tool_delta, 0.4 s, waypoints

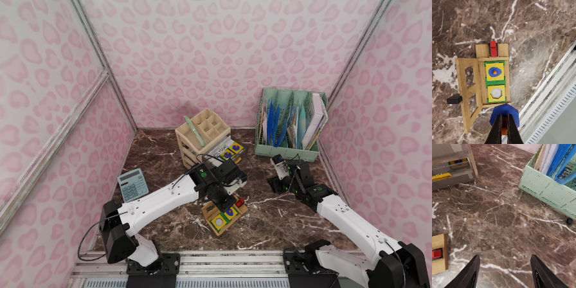R 252 734 418, -24 71 67, 91 -7 40, 63. L 34 691 286, 31 95 8, 59 -12 -80, 8. Camera 887, -1 77 64, 100 1 0

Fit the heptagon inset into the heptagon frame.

R500500500500500500501 L435480595511504510492
